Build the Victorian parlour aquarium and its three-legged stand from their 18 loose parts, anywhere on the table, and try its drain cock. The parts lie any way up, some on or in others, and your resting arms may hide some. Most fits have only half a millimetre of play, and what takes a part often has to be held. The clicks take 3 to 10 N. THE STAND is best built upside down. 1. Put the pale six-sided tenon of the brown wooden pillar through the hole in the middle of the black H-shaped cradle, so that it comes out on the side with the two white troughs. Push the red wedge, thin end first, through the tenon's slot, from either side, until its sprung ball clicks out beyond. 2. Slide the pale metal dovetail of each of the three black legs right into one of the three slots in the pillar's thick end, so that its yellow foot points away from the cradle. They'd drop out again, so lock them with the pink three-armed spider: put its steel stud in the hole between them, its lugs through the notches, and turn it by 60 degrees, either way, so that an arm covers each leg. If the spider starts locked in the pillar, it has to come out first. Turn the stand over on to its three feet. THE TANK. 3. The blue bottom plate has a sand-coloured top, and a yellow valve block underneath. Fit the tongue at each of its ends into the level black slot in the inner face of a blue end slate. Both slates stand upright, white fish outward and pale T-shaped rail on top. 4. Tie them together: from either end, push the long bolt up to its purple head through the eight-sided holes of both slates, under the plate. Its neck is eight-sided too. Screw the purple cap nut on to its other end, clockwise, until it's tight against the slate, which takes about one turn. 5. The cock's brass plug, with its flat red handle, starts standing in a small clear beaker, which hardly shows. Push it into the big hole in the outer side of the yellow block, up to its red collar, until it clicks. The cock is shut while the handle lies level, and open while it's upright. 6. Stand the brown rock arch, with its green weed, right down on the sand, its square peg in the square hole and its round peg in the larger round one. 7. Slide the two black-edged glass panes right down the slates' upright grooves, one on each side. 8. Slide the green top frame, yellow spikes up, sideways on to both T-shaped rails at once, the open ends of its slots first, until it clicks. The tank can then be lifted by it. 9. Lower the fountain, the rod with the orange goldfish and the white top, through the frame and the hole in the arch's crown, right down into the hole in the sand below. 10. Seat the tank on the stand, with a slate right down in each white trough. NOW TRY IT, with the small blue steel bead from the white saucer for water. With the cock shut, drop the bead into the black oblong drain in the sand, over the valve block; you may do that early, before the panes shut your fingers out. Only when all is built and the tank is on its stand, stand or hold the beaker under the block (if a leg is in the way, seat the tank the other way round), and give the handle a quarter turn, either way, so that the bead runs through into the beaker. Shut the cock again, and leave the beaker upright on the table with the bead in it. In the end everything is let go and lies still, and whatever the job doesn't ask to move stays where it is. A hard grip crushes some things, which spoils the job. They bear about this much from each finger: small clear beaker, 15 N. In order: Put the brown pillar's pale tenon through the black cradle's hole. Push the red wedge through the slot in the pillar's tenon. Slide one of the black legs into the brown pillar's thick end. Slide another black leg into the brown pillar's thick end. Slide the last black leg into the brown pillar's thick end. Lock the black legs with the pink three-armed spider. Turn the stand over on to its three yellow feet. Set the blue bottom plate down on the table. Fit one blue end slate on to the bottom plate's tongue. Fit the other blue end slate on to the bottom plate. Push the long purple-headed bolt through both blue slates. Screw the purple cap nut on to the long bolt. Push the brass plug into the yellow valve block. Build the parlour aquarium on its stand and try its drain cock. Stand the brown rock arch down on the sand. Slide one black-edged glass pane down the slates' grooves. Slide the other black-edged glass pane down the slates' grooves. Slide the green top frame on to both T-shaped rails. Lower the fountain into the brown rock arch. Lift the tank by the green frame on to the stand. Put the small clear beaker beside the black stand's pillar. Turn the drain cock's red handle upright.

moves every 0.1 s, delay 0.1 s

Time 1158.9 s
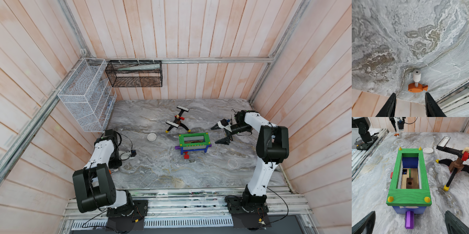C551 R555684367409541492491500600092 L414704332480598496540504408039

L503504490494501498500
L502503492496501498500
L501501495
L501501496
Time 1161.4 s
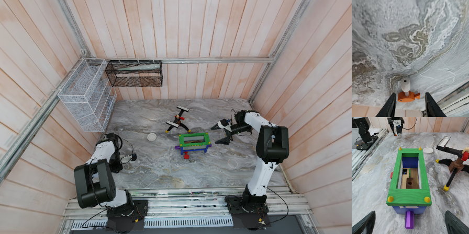C551 R555684367409541492491500600092 L415711328482598488539496408039

L497508506502498501500
L497508505
L497510504
L496510503
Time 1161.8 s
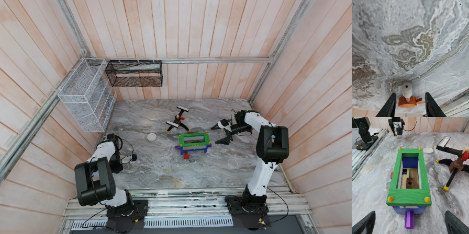C551 R555684367409541492491500600092 L414713328482598488540496408039

L497508504
L497505504
L498503505
L498502504
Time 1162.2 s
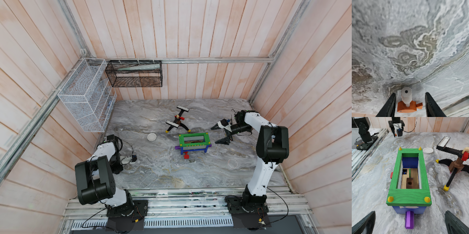C551 R555684367409541492491500600092 L414714328482598489541497409039

L499502504
L499502503
L499502503
L499502503
L499502503
L499502503
L499502503
L499501502
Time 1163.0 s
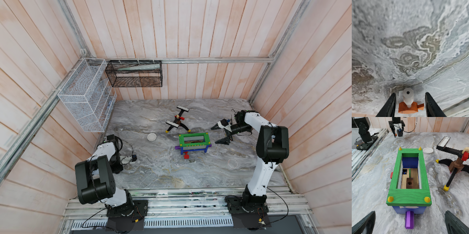C551 R555684367409541492491500600092 L414715328482598489541497409039

hold
hold
hold
L500500501501500500461
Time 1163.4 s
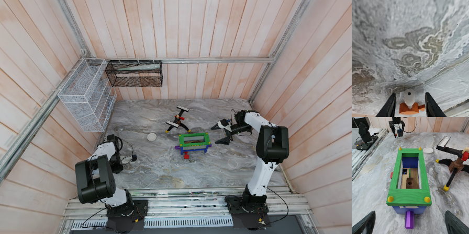C551 R555684367409541492491500600092 L414715329482598489541497409039

L500500500501500500461
L500500500500500500484
L500499500500500500488
L500499500500500500488
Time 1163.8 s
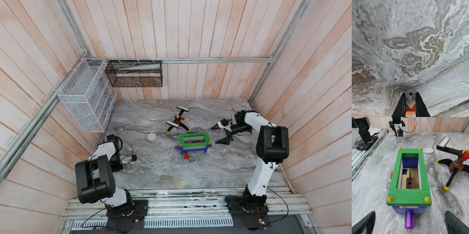C551 R555684367409541492491500600092 L413715329482598490541498409013

L500499500500500500488
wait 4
L500486500
L500472500
L502457501
L504448503
L512444502
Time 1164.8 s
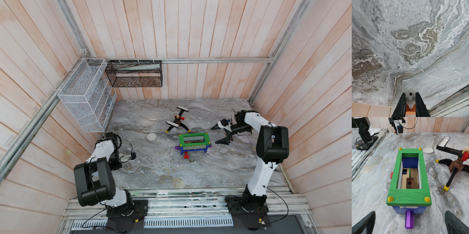C551 R555684367409541492491500600092 L413708330482598490541498409013

L520444501
L528444502499499500490
L531444501
L540450501505496503490
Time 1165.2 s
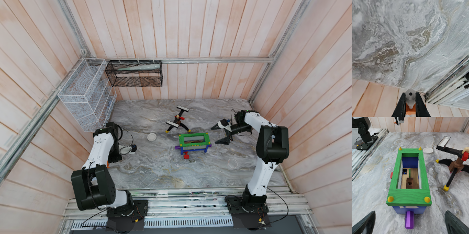C551 R555684367409541492491500600092 L420689335480598493539501408013

L548454503511494505490
L549466504515492506490
L542473506518489506490
L531480508518488505490
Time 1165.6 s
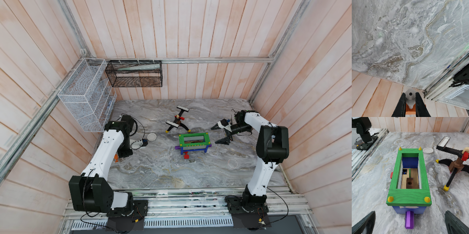C551 R555684367409541492491500600092 L437678337477597504537513408013

L530481512521488504490
L532479516523488502490
L530479517523490501490
L532477520526489499490
